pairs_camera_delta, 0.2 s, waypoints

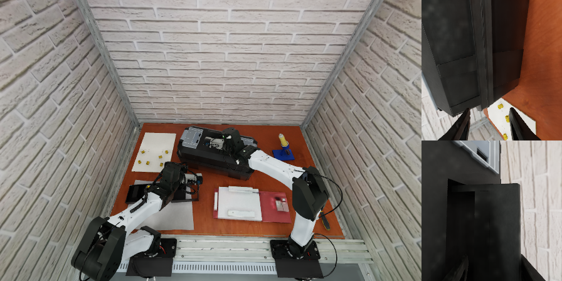R 59 -11 893, -25 -33 91, 12 -94 -31, 52. L -130 134 873, 21 -31 93, -14 93 35, 43. Camera 895, 1 -63 -78

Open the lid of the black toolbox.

R: position x=-3 y=-3 z=+0 rotation rx=+0.8 ry=-0.4 rz=+0.4 grip=+1 | L: position x=+0 y=+0 z=+0 rotation rx=+0.0 ry=+0.2 rz=-0.7 grip=+1
